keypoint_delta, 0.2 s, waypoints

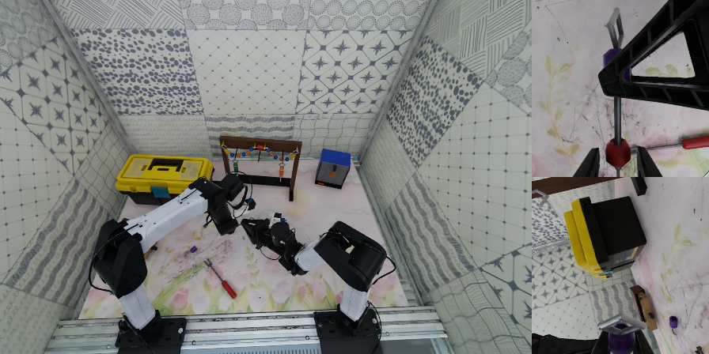R -61 758 407, -77 20 61, 2 96 -29, 16. L -118 739 381, 12 99 8, 51 1 -86, 30. Camera 876, 1 77 64, 100 -2 0

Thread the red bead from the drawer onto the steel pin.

R500500500500515495500485505 L486465498504500500494500504
